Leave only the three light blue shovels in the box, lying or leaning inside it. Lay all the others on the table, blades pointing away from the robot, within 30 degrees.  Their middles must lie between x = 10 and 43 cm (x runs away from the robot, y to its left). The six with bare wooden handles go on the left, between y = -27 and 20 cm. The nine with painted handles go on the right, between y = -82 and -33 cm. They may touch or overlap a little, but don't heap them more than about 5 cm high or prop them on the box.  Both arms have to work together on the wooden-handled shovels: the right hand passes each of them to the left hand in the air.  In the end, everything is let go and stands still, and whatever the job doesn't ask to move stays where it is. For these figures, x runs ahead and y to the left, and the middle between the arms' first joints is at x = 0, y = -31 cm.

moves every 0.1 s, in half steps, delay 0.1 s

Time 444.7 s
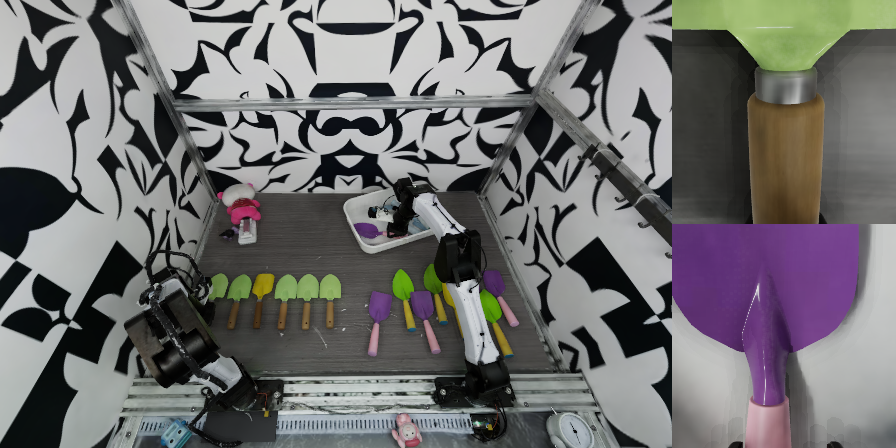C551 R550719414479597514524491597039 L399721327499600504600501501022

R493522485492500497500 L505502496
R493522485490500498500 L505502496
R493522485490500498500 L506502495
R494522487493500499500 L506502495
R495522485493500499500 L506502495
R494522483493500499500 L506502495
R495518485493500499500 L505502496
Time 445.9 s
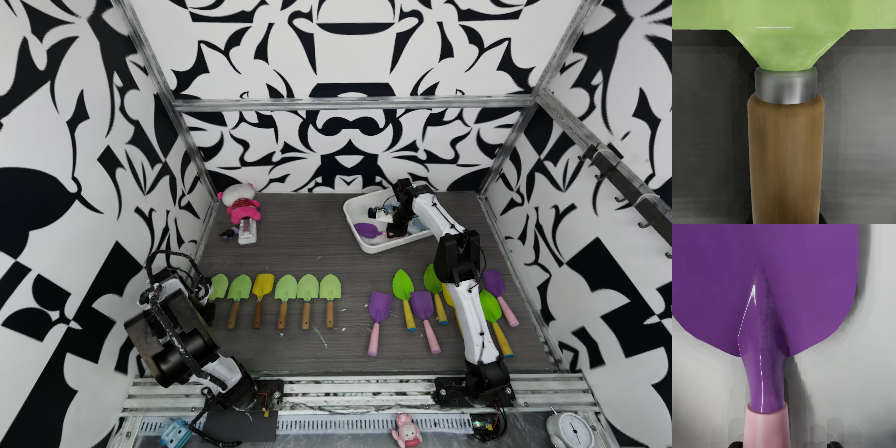C551 R550720414479597514524491597039 L399721327499600504600501501022

R493514485493500499500 L504502498
R493514485493500499500 L504502498
R493514485493500499500 L504502498
R493514485493500499500 L504502498
R493514485493500499500 L504502498
R495514485493500499500 L504500498
R498514486493500499500
R501514488493500499500
R502514490495502498500
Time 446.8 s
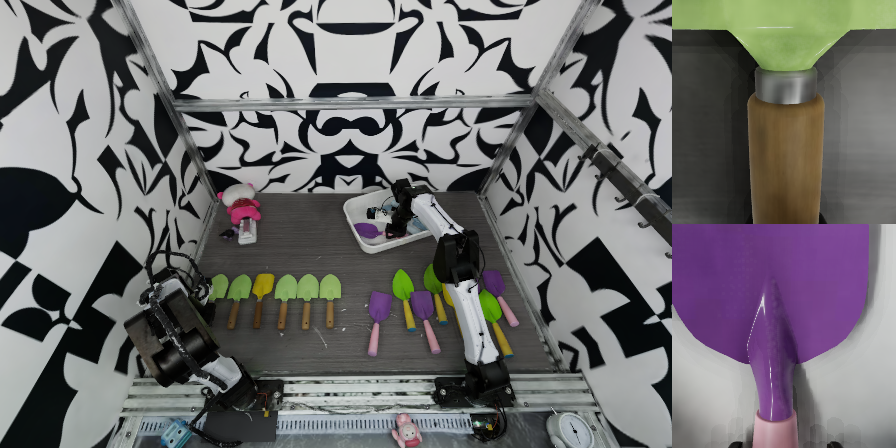C551 R549720414479597513524492597039 L399721327499600504600501501022

R502512490
R501512493
R501510493
R501510493
R501510493
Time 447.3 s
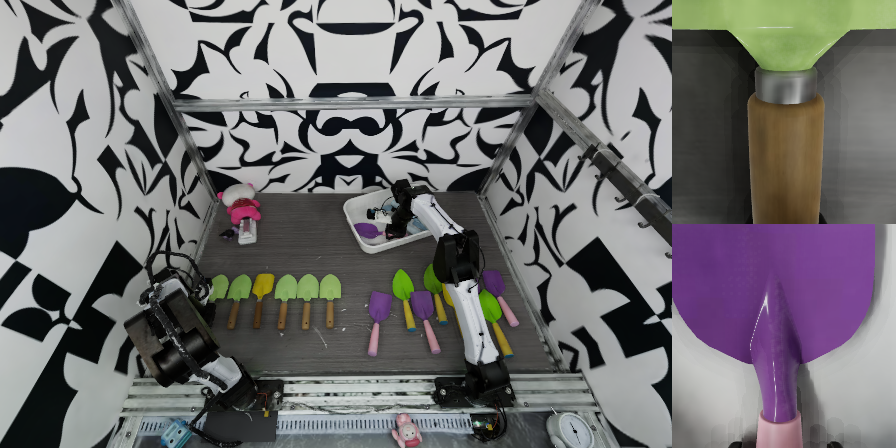C551 R549720413480597513525492597039 L400721326500600503600500501022

R501510493496500500461 L500498500502500499517
R501510493496500500461 L500494500502500499517
R501510493496500500480 L500476500502502499514
R502510495496500500480 L500456500
R501496497498500501480 L498426501
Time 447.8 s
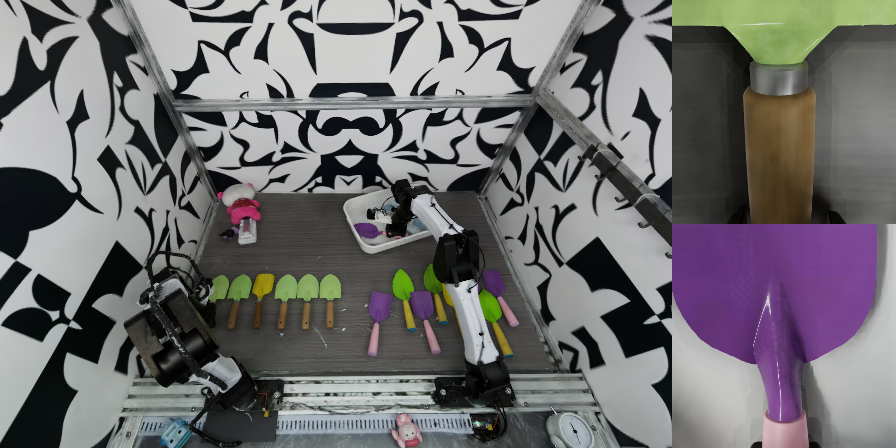C551 R549720413480597513525493597021 L400721326501600502600499501038

R500482500503500501490 L494402505
R498468505 L494394501
R497426508511500504490 L501382493
R495382513520500506490 L504372485
R497384503518500507490 L506404484
